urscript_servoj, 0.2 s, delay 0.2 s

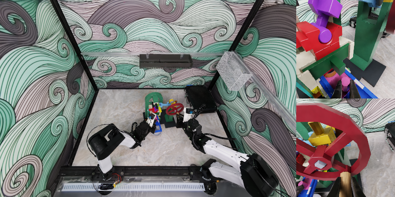R joints 32 65 22 26 16 19, 326 -156 172, 93 25 -26, 19 -95 -24, 16. L joints -47 101 31 54 -12 -4, 326 4 103, 79 -55 -27, -57 -82 0, 13. Camera -126 57 887, 64 0 -76, 0 -100 0
servoj([0.5524, 1.1326, 0.3923, 0.4541, 0.2737, 0.3396]) # right
rq_move(210) # right
servoj([-0.8245, 1.7688, 0.5477, 0.9370, -0.2010, -0.0617]) # left
rq_move(220) # left

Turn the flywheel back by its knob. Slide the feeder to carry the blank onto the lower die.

servoj([0.6401, 1.1921, 0.3903, 0.5106, 0.3737, 0.3865]) # right
rq_move(221) # right
rq_move(227) # left
